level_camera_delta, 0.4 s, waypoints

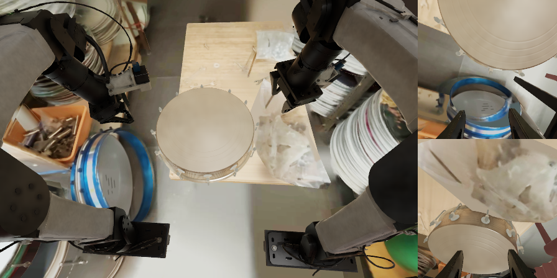R 168 429 317, -15 99 6, 35 11 -93, 53. L -222 434 295, 30 95 8, 36 -3 -93, 51. Camera 603, -3 90 44, 100 3 0

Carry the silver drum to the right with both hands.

R473565505483533513498 L518562502503533493499
